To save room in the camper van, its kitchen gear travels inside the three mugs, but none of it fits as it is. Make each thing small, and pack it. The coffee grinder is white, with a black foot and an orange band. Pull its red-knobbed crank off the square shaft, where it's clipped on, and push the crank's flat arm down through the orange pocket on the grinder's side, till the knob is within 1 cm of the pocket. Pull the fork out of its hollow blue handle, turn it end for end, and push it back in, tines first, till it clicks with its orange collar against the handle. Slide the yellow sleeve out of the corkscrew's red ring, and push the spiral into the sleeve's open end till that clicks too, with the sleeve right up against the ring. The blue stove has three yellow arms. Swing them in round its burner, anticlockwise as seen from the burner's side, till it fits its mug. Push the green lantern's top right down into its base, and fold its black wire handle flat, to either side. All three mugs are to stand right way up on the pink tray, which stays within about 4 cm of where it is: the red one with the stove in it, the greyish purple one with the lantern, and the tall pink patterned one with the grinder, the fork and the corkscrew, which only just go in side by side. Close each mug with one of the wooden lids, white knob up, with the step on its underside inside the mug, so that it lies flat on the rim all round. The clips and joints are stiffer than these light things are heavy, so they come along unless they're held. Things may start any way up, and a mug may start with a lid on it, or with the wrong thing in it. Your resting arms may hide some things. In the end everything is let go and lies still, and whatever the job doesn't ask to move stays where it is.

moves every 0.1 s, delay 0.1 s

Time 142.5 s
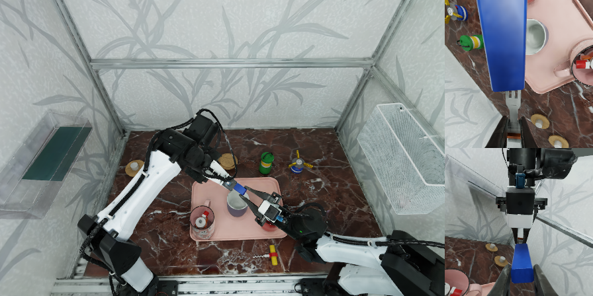C550 R516650336418472551558454568022 L495651355530589534442545432015

L506492495
L502492498
L498492501502497499490
L497492502502497500490
L497492502502497500490
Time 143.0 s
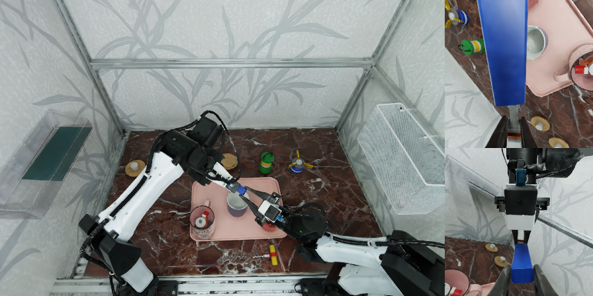C550 R516650336418472551558454568022 L497651353531589533442545433015

L497492501502498500490
L498494501
R500503500 L498497501
R500504500 L498498500
R500504500
